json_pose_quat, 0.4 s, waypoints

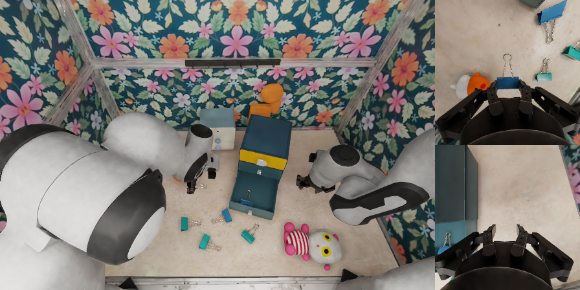R 378 -298 99, 23 -8 -97, -32 -95 0, 51. L 417 183 86, 0 21 -98, -100 -1 0, 48. Camera -51 77 889, 65 -1 -76, -3 -100 -1
{"right": {"position": [0.378, -0.298, 0.099], "rotation": [0.019, 0.979, -0.160, 0.122], "gripper": 0.051}, "left": {"position": [0.417, 0.183, 0.086], "rotation": [0.074, -0.708, 0.698, 0.075], "gripper": 0.048}}

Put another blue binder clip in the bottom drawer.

{"right": {"rotation": [0.021, 0.979, -0.161, 0.122]}, "left": {"position": [0.416, 0.184, 0.089], "rotation": [0.075, -0.708, 0.698, 0.076], "gripper": 0.008}}
